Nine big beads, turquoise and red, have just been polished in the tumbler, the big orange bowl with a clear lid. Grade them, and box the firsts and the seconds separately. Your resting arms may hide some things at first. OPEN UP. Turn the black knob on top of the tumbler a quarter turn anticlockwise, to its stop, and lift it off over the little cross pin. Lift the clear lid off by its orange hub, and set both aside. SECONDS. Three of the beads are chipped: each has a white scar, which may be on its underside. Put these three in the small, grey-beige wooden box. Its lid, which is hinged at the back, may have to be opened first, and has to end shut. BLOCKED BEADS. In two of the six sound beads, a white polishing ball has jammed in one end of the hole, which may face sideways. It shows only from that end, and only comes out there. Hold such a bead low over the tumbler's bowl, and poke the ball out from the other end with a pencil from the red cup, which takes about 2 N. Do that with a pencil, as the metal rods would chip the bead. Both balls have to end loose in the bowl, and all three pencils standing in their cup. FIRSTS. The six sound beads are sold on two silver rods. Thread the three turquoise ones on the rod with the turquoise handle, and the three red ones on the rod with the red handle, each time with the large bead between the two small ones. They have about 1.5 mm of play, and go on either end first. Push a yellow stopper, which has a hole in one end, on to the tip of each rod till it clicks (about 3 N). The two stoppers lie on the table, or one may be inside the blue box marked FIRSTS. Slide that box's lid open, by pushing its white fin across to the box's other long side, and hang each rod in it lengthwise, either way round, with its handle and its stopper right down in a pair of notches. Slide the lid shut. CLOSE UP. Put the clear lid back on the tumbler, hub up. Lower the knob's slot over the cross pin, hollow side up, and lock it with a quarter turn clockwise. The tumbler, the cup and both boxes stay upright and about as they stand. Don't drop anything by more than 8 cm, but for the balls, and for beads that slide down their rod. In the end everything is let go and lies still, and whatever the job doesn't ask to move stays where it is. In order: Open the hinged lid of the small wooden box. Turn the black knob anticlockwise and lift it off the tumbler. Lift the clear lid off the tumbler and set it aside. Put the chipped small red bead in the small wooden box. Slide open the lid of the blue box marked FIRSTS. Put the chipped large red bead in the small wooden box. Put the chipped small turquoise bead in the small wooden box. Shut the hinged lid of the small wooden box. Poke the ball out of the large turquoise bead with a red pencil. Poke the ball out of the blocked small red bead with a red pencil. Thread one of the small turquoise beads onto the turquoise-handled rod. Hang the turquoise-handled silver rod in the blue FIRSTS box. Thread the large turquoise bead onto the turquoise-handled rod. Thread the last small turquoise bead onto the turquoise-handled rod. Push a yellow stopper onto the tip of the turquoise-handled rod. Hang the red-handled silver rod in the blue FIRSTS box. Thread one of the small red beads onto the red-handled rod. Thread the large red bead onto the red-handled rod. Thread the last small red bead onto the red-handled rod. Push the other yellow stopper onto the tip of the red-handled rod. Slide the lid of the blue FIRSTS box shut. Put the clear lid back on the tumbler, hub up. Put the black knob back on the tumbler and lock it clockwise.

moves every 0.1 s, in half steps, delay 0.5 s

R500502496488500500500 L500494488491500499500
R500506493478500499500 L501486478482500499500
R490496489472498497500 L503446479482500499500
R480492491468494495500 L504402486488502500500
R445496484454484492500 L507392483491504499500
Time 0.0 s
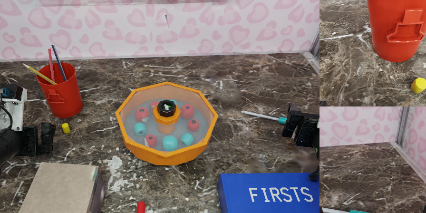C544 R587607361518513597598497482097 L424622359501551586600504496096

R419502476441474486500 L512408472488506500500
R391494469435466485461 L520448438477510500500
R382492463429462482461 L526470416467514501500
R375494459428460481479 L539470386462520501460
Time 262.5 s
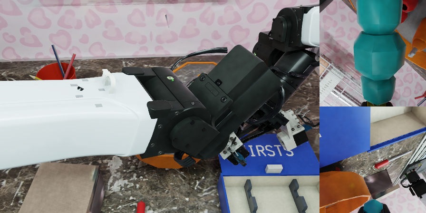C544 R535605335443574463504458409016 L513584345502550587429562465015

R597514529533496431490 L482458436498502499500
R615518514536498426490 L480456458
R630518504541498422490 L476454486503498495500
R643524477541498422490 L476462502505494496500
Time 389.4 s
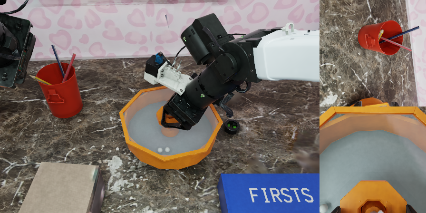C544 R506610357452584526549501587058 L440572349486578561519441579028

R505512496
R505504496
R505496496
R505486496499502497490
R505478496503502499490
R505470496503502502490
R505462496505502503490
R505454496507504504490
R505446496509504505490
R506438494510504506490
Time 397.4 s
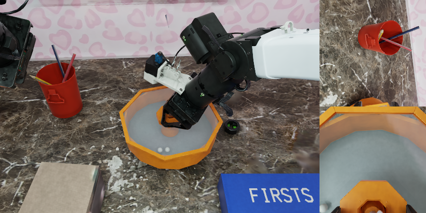C544 R506610357453584526548501587058 L440572349486578561519441579028

R515448486492502493500
R517432491496502495500
R532440489498504496500
R547452483497506494500
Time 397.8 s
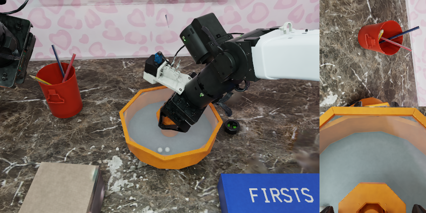C544 R506610358452584526548500588077 L440572349486578561519441579028

R574464476495508493481
R594468474495512493481
R593478471495510493489
R594488470493510491500
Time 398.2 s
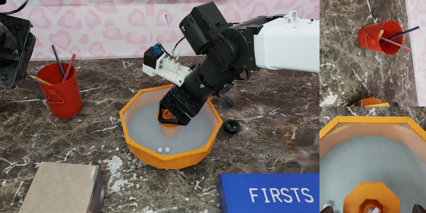C544 R506605358453584525548501588077 L440572349486578561519441579028

R593494469493508491500
R597498469493508491500
R600500475493510491500
R597502480492510493500
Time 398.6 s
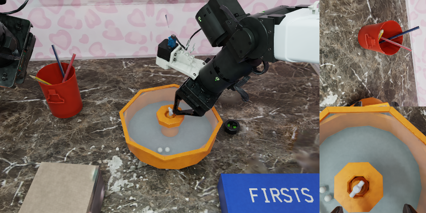C544 R515602358455585528552500585059 L440572349486578561519441579028

R591504484492510493500
R586512488492510493500
R581514492494510494500
R563518500494510494500
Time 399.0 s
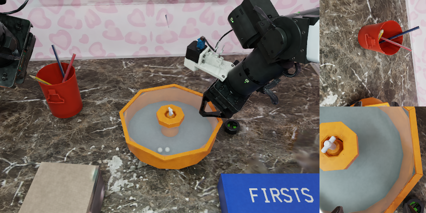C544 R529603358460587529558499582059 L440572349486578561519441579028

R548520509495510497500
R519528518495508497500
R502540520492506498500
R494540518490504497500
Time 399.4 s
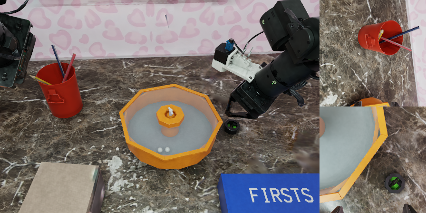C544 R543606360464588531564499577059 L440572349486578561519441579028

R495526516493504496500
R495512513495506497500
R494502515498506496500
R495498513499506497500
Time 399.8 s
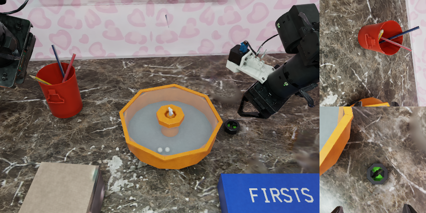C544 R550610364467589533568498574059 L440572349486578561519441579028

R496498511498506496500
R497500510498506496500
R497500510496506495500
R498500508496506495500
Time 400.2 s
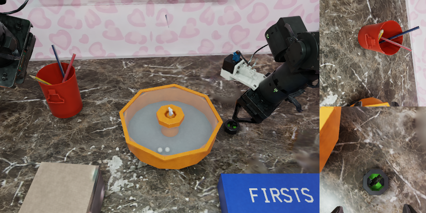C544 R549617366468590530568500574059 L440572349486578561519441579028

R500496504496506495500
R503492499498506496500
R503490495498504496500
R503490495498504496500
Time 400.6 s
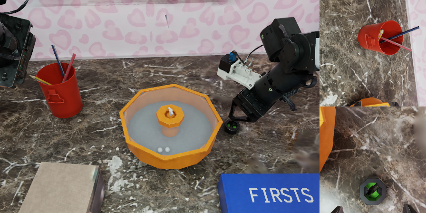C544 R547619369467590530568500573059 L440572349486578561519441579028

R504490493495504497500
R505490491495504497500
R503490490495504497500
R502494492
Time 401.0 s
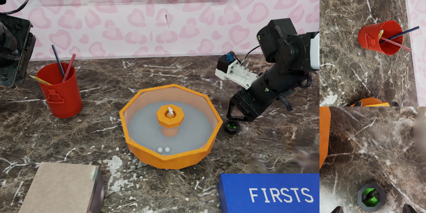C544 R547619370468590531568500573059 L440572349486578561519441579028

R501494494
R502494497
R502494501
R502494501
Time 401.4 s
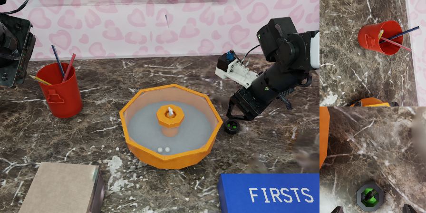C544 R547619371468590531569500572059 L440572349486578561519441579028

R501494503
R501494503
R501494503
R501494503
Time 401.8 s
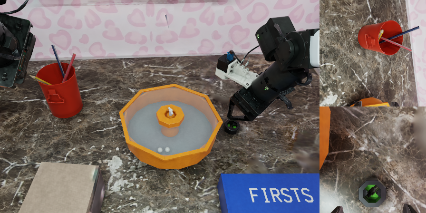C544 R547619369470591529570501572059 L440572349486578561519441579028

R499494502
R499494502
R501496503
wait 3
R498516503
R496532507503498499500
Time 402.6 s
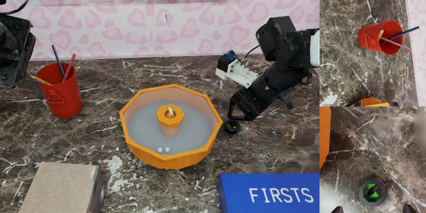C544 R547618369470591529570500571059 L440572349486578561519441579028

R495550504
R499566495
R500572488492500498500
R500570488490500497500
R501568491490500497500
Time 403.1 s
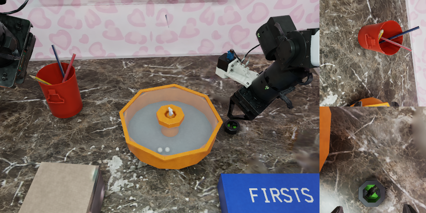C544 R547618370469590530570500571059 L440572349486578561519441579028

R501564487490500497500
R502558485490500497500
R502558485490500497500
R502558485490500497500
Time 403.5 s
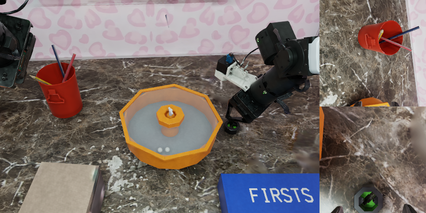C544 R547621371469589533570498571059 L440572349486578561519441579028

R502562485490500497500
R501564482489500496500
R501556482489500496500
R501550482490500497500
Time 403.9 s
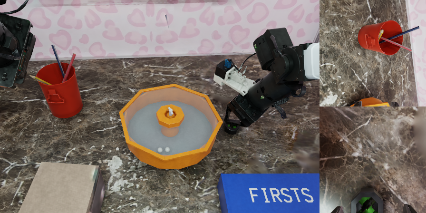C544 R547625372469589534570498571059 L440572349486578561519441579028

R502544480490500497500
R502544480489500496500
R502542480489500496500
R502542480488500497500
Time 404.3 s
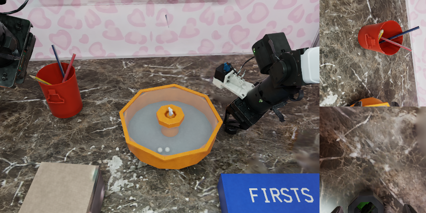C544 R547627372469589534570497571059 L440572349486578561519441579028

R501538482489498498500
R501526487492500498500
R500508493
hold
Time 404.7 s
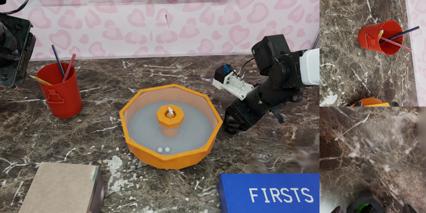C544 R547628372469589534570497571059 L440572349486578561519441579028

hold
hold
hold
R503500495498500499468
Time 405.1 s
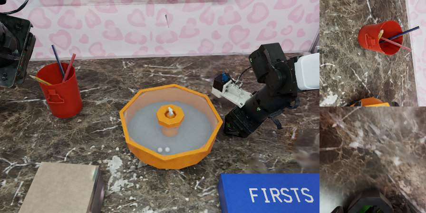C544 R547633370470591530570500572059 L440572349486578561519441579028

R503502490496500500468
R505480484492500498483
R506456478489500498489
R507422476489498498489
R505394480494498499489
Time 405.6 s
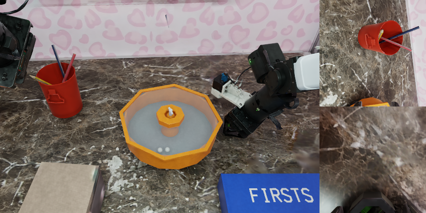C544 R547633370470591530570500572051 L440572349486578561519441579028

R497364494500494500490
R493352496503492502490
R482366492503490502490
R471384483502488501490
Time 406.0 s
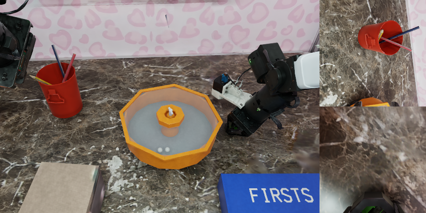C544 R547633367471592526570502572039 L440572349486578561519441579028

R443402471500484500490
R422410466502482501490
R414424466502482501490
R416440469503484502490
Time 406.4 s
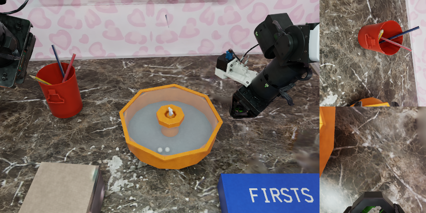C544 R547615369471592526569502572039 L440572349486578561519441579028

R424450476503486502490
R446466485502492501490
R443476487502490501490
R435488488502486501490
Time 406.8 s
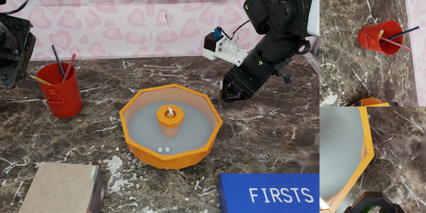C544 R537602366468592524562501578039 L440572349486578561519441579028

R423490485502482501490
R420490486503482502490
R431488492505486503490
R453488498505492503490
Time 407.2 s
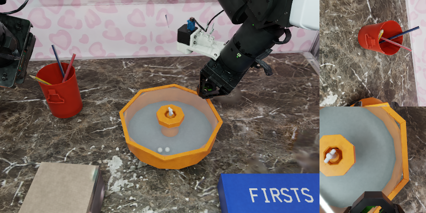C544 R524595361465591523555500584039 L440572349486578561519441579028

R467496504506496506490
R477504507509498508490
R482504510509498508490
R488512505508500507490
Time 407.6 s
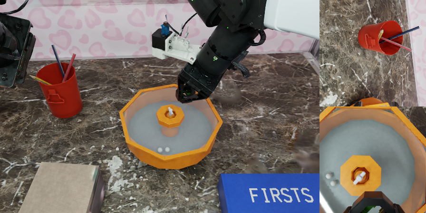C544 R512595358463591519546500589039 L440572349486578561519441579028

R491502507509500508490
R494500506511500509490
R494490506511500509490
R493482508511500509490
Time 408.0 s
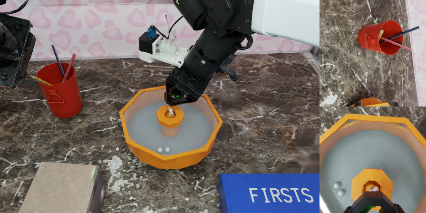C544 R507597357462590519543499590039 L440572349486578561519441579028

R492482509508500507490
R494486506507500504490
R495486504505500503490
R495486504505500503490
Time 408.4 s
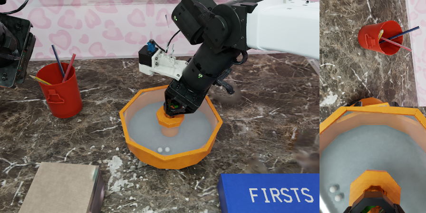C544 R507603356462591518543500590039 L440572349486578561519441579028

R495486504505500503490
R497486505505500503490
R497486505
R496486502
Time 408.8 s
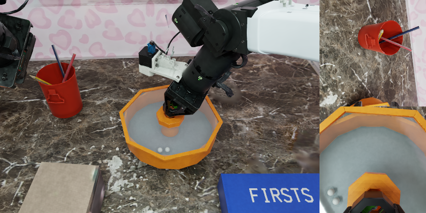C544 R507603357461590520543499590039 L440572349486578561519441579028

R498486503
R499488502
R499488502
R500488500
R500490500
R500492500
hold
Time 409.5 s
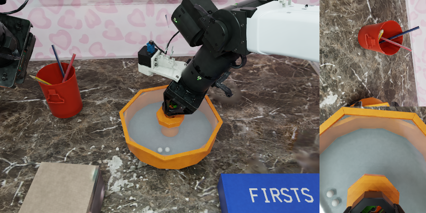C544 R506603357461590521543498590039 L440572349486578561519441579028

hold
hold
hold
R498504499
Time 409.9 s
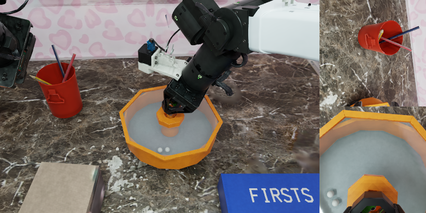C544 R506602357460589522543497590039 L440572349486578561519441579028

R497506501
R497508501498498499490
R500512500
R500516500
R500520500495498497490
R500526500495498497490
R500530500493498496490
R500536500491498495490
R500540500491498495490
R500542500490498494490
R500540500491498495490
